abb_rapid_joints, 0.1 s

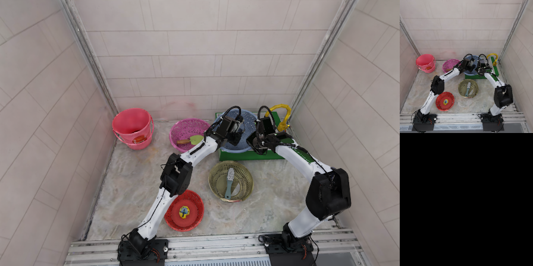R joints 13 95 77 -38 3 60, 420 -212 167, 56 7 -83, 60 65 46, 12. L joints -41 142 127 -21 6 -1, 500 -156 146, 54 -62 -57, 72 69 -7, 32. Camera -126 82 909, 65 -3 -76, -4 -100 1
T_ROB_R: MoveAbsJ [13.5,94.5,76.8,-37.8,2.8,60.5], vmax, fine, tool0;
T_ROB_R: g_MoveTo 11.5;
T_ROB_L: MoveAbsJ [-40.5,141.7,127.4,-20.7,5.8,-0.9], vmax, fine, tool0;
T_ROB_L: g_MoveTo 32.4;

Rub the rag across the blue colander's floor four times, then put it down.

T_ROB_R: MoveAbsJ [12.6,96.0,82.5,-37.6,2.4,59.7], vmax, fine, tool0;
T_ROB_R: g_MoveTo 0.0;
T_ROB_L: MoveAbsJ [-41.2,140.7,129.8,-35.1,13.3,-5.8], vmax, fine, tool0;
T_ROB_L: g_MoveTo 0.0;
